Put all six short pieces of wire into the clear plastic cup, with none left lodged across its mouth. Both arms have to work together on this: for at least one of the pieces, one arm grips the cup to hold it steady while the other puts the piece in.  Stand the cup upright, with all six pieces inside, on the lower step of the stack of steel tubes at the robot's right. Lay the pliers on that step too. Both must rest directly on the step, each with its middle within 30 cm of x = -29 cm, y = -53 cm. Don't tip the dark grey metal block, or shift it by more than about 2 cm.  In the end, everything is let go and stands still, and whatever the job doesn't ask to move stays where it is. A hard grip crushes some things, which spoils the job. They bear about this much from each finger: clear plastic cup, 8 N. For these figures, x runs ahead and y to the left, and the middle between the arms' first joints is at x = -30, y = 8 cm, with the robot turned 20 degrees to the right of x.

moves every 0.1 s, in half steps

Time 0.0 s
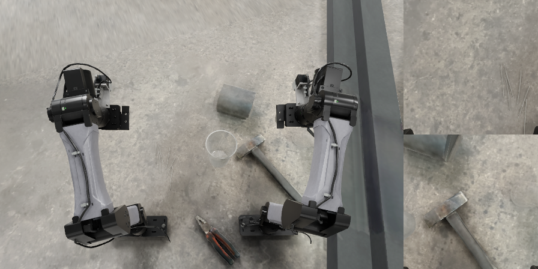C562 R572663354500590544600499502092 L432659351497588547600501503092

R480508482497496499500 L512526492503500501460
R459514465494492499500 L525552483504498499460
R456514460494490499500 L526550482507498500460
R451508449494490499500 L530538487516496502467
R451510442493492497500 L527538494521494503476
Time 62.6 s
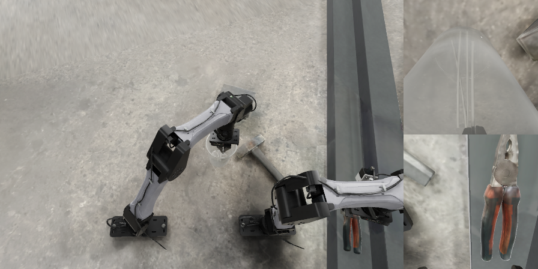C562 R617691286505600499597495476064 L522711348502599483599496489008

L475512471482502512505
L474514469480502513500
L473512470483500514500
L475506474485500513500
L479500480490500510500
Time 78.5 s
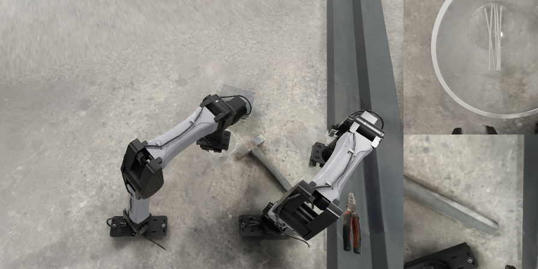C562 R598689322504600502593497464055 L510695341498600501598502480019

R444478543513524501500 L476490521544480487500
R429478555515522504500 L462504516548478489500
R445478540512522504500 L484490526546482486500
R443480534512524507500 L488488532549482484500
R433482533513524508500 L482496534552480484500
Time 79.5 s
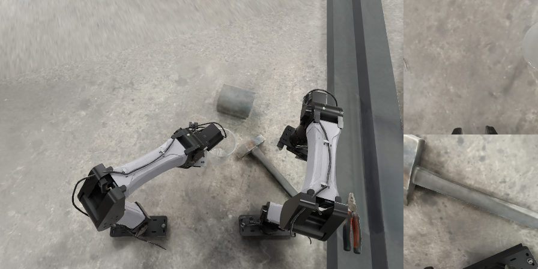C562 R573688336501600507586503449055 L490706337494595530600507499019

R431484516507520510500 L482494531547482487500
R433486512505524511500 L483490536550480485500
R427488511502524511500 L479494536553480486500
R410488513502522511500 L463504527555478489500
R432488510502520511500 L480490531550480488500
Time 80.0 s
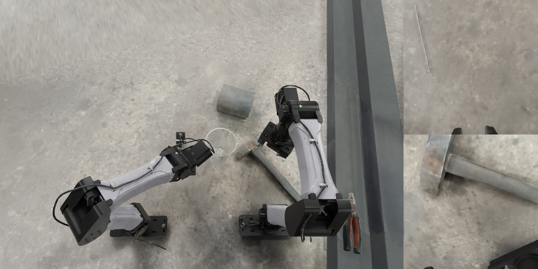C562 R557687338498600508582506444055 L480713335489589543599509508019

R434490509500522510500 L480488535551480487500
R428492508497524509500 L475492534554478487500
R412494509496522508500 L462500526555476489500
R436494505497520507500 L479488529548480489500
R447494504496522505500 L484482533547480487500
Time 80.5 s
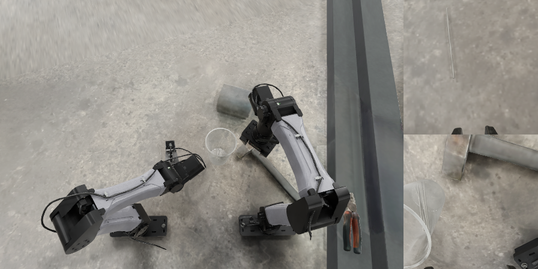C562 R544687339496600506578507437055 L471718334482581555598510517019

R452492504499520506500 L486482533547482487500
R446492505499516506500 L480486528545482489500
R453494503498514504500 L484484526544484490500
R465494505498514504500 L495476528541486486500
R471494503501512504500 L499476527539488486500
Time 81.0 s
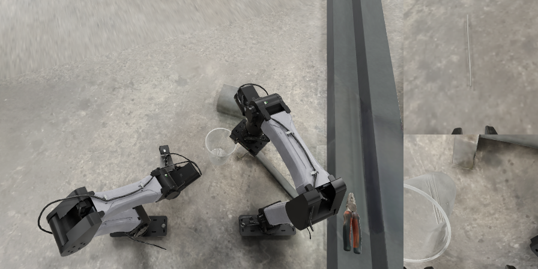C562 R536687339496600505574507433055 L466721334477574563597510523019

R473494504501510504500 L499476527537488487500
R473494504501508504500 L497478524535490488500
R473494506501508504500 L499478523534490489500
R473496506502506503500 L499478523533490488500
R473494506502506503500 L499476523533490488500
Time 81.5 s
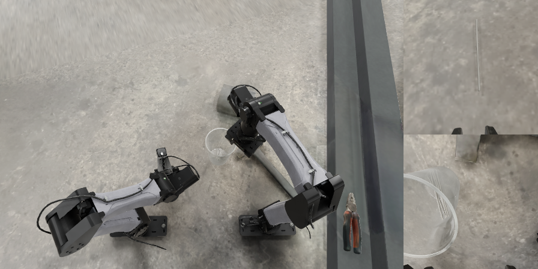C562 R532687338495600504572506430055 L463723334475571566596510526019

R478494507502506503500 L500476522530492487500
R485494510502506503500 L506474523530492487500
R490496510502504503500 L510472522527494486500
R491494508 L510472522527494486500
R491494508 L510474522525494488500
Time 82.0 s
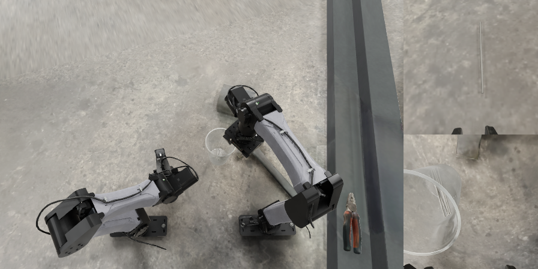C562 R531686338495600504571506429055 L463723334474569568596508528019

R491494508 L509474520525494488500
R491496508 L508476519522496490500
R495498506 L507480514516496492500
R495500503 L504488509509498496500
R497500502 L503494505
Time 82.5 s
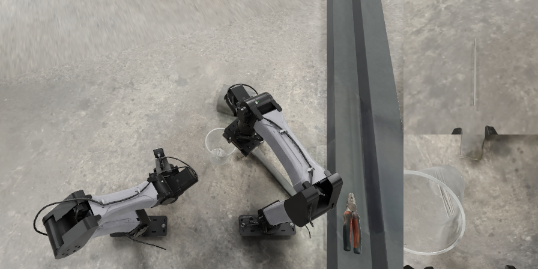C562 R531686339495600505570507429055 L464720337476563574595501530019

hold
hold
hold
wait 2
R495516513 L496514515
R487532528 L491528530
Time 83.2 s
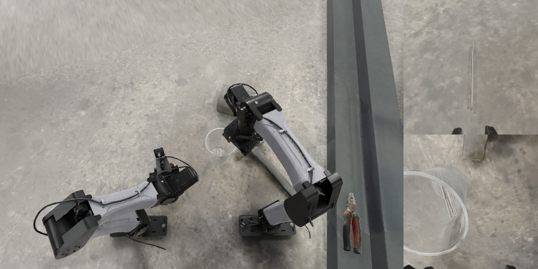C562 R530686340494600506570508429055 L464720338476562575595500531019

R487548528500498500500 L488538542
R490560521 L491544544496506501500
R497560509 L504536545498512497500
R498556504 L510532544498514494500
R499550503 L517530532500514493500
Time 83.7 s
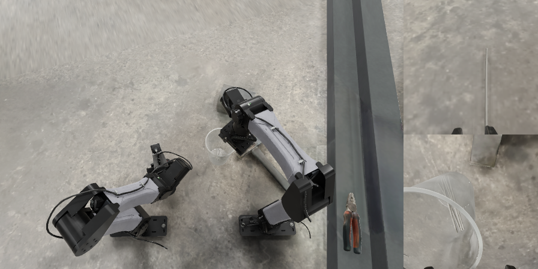C562 R528695344494600506570509429055 L459727345472562573594503533019

R502548499 L522532521500512493500
R502544499 L521534513500510493500
R502542499 L516532509498508494500
R502536496 L514530507500506493500
R504534495 L512528507500506493500
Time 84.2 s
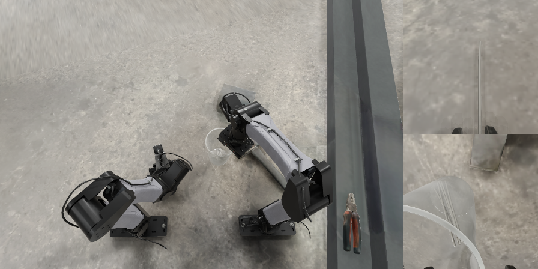C562 R528702344494600507570509429055 L460733346474562574595503531019

R504532492 L511530505498506494500
R507530488 L511530505498504494500
R505522489 L511522505498504494500
R505514489 L507518500497504495500
R504506492500496500460 L505520494492506496488
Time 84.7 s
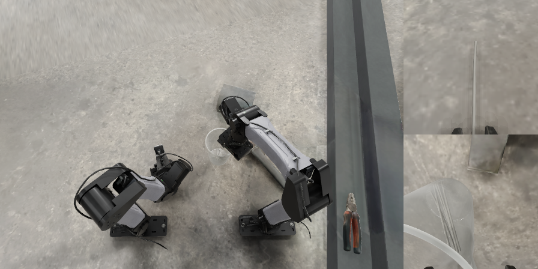C562 R528705344494600507570509429045 L461735347475559576595500531016

R506506491499496498460 L504520492491506497488
R507508488497496499472 L504520492491506497494
R507506488497498499492 L504520492491506497500
R505506489 L502520492490506500500
R504500495 L499518491490504500500
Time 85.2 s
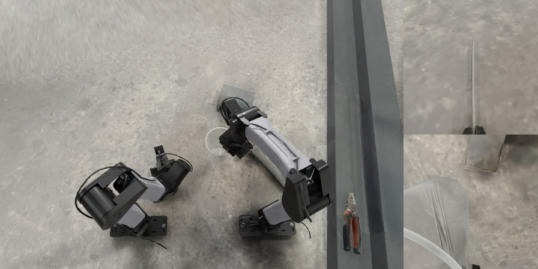C562 R528706343494600506570508429005 L461735348476559577595499531003

R504500495 L500518490490504500500
R503500498 L499518488491504501500
L499518488489504502496
L499518488489504502500
L499518488488504501500
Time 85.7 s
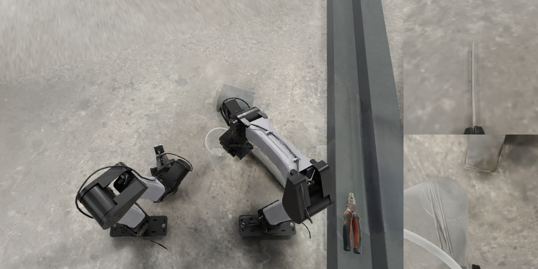C562 R528706343494600506571508430005 L461735348476559577595499531002

L499518488488504501500
L499518488488504501500
L499518488488504501499
L499518488488504501499
R501496497 L498496494488504501499
R501494497 L496478498488504501499
R501494497 L497472499491504501499
R502494499 L499464506493504504499
R502494499 L500462510
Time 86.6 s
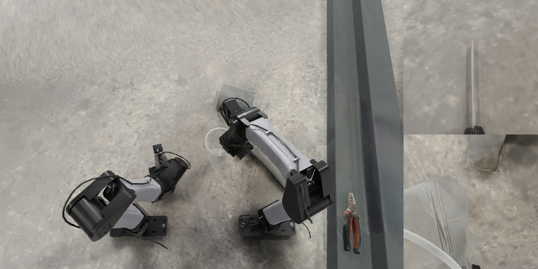C562 R528706343494600506571508430005 L460733347478563574596500529002

R502494499 L501456516
R502494499 L501456516
R502494499 L500460514
R501494502 L500460514
R499496503 L501458516
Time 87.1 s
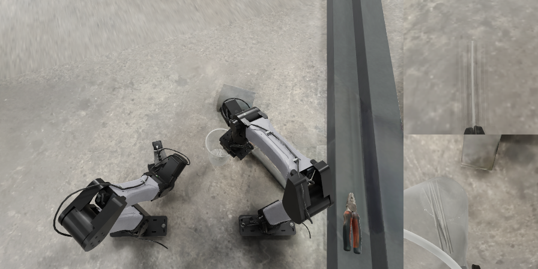C562 R529706342494600505571507430005 L460730348478564573596501528002

R499496506 L501456516
R499496506 L501458516506498498499
R499496506 L501464516506498498499
R498498504 L503470515506498498499
L505472514506498498499
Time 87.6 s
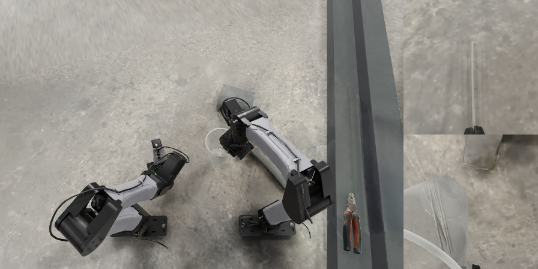C562 R528706342494600505571508430005 L459727348478565573596502528002

L506472515506498498499
L506470515509498499499
L506470515509498499499
L503474512509498499499
L500482510
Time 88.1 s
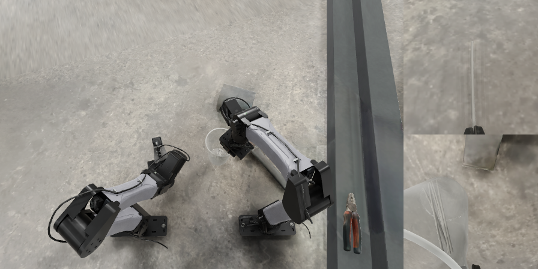C562 R528706342494600505571508430005 L461725349479564574596500528002

L496490505
L495494503
L494496502
L497496502
hold
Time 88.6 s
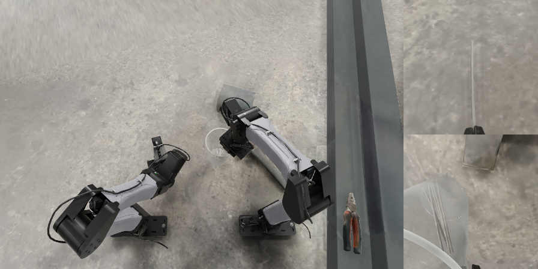C562 R528706342494600505571508430005 L460724350478563575596500528002

hold
hold
hold
hold
L514484495490500490499
L527466489482500481499
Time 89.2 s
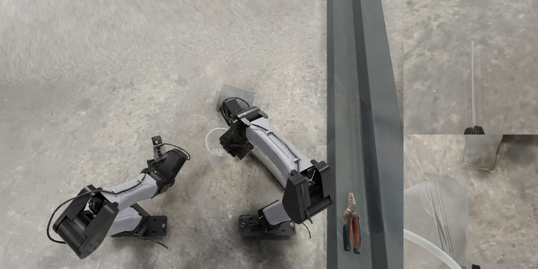C562 R528706342494600505571508430005 L461722350478563574596500529002

L543448481473500470499
L547454466461502464499
L547468451451504463499
L548476443445504462499
L549476440444506463499
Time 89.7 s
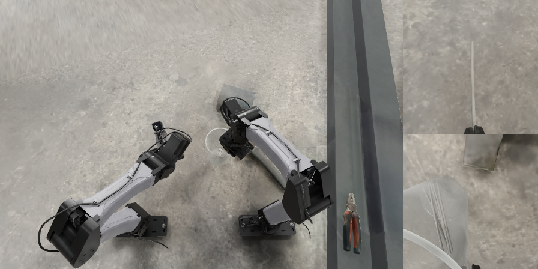C562 R528706342494600505571508430005 L471705350494575565594483529002

L553472440444508460499
L553472440444510460499
L558474439444512460499
L561472440443514459499
L564468442443516459499
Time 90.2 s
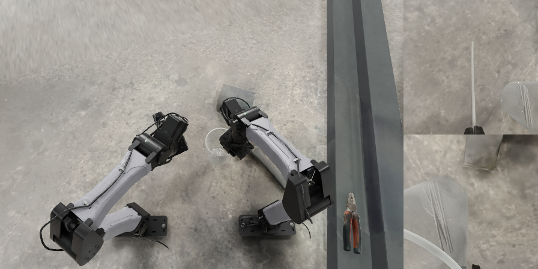C562 R528706342494600505571508430005 L480692346516587547590468529002

L567462442445518458499
L569460441446520457499
L571456440446522457499
L571454440448522455499
L572454446446522457499
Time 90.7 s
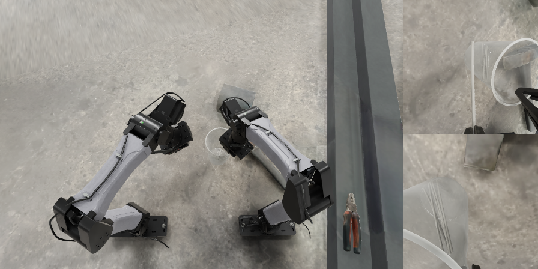C562 R528706343494600505571508430005 L489681342537589528584455530002

L573456451445520458499
L571470469440514461499
L570484482438506465499
L561504497437496471499
L555516506436486473499
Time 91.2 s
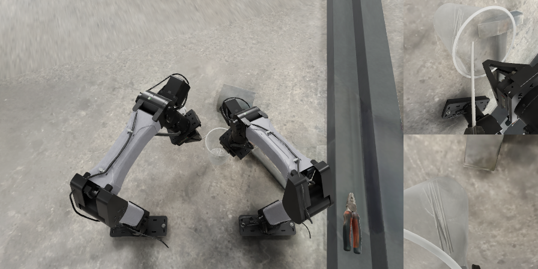C562 R528706343494600505571508430005 L499675342554584504577449538002

L546526517438478477499
L541530525439472478499
L539534529440470480499
L540534534442468479499
L545544535444470485499
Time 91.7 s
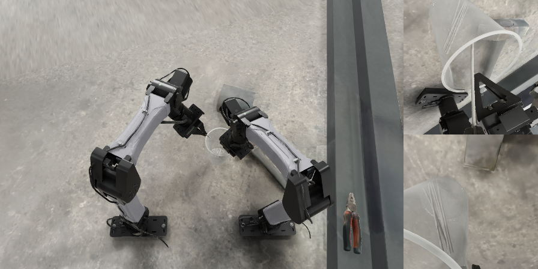C562 R528706343494600505571508430005 L504683351559580489564461566002

L551554536444470489499
L547540523457480490499
L547546509463490503499
L548544496469498511499
L543542492472502512499
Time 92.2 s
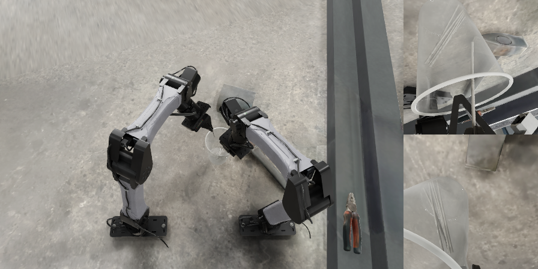C562 R528706343494600506571509430005 L511691359558579483558474577002

L533554478471506522499
L521552471474508525499
L519550468476508526499
L512540465477506520499
L509538467476504518499
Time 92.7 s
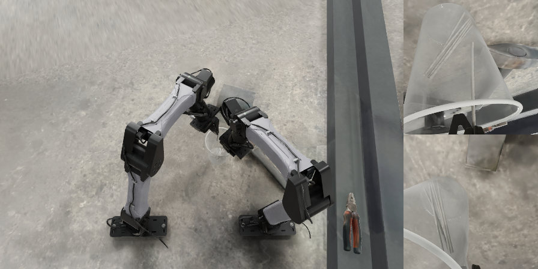C562 R528706343494600506571509430005 L515697359547585478565483574002

L507534471478504517499
L509538470478504517499
L511540466476506518499
L510538464476506518499
L511538466478506517499
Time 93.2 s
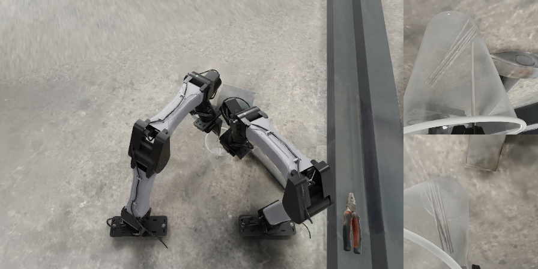C562 R528706343494600506571509430005 L517699359540588476568489572002

L505534465478504515499
L504528466479502512499
L500522468480500509499
L501520470478500507514
L503522469478500507508
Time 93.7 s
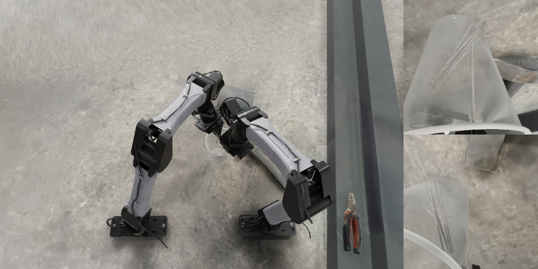C562 R528706343494600506571508430005 L517701358536590474570492571008

L503522469479500505505
L504520471481498503500
L504510478486498500500
L502506482488498501500
L503506486490498500500
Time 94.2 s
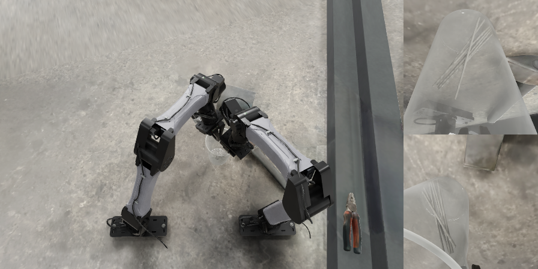C562 R528706343494600505571508430005 L517703355534589468570499571009

L502506492493498500500
L501504494
hold
hold
hold
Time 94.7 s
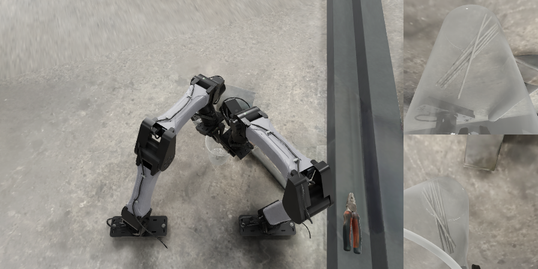C562 R528706343494600505571508430005 L517704354534588466570501572009

hold
L487482509514506500500
L475466517524510500500
L450452522537516504500
L426436531548522506500
L430436528547522505500
L415448528544522511500
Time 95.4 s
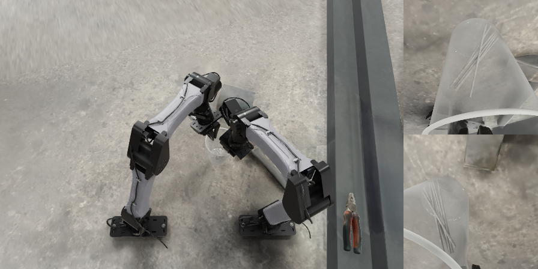C562 R528706343494600505571508430005 L511699355530592475575493565009

L403466525540522519500
L398476521535522522500
L393472520538524525500
L389466515540528526500
L400466512538526525500
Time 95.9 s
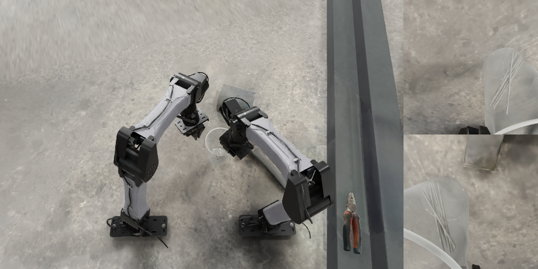C562 R528706343494600505571508430005 L496698355518597483582495557009

R500472500500502500500 L401460504543528524500
R503444501500506500500 L402460494544530526500
R501440502502508499500 L418460500542526522500
R509434496499512498500 L434458506543524517500
R520432487495516496500 L446462505540522516500
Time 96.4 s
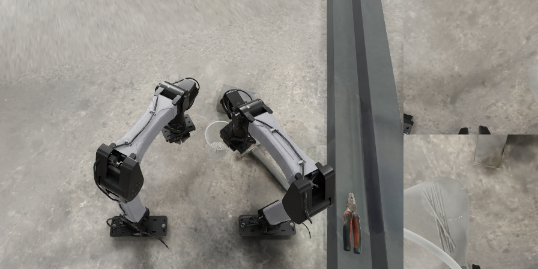C562 R528695344492599508569511428005 L481693348503600495591499542009

R525420488495520496500 L447464497538522517500
R551434490496526498500 L456460499539520515500
R576456487495532496500 L466460499538518513500
R589472485495534496500 L473462499534516511500
R592476486501532497500 L481470511530512509540
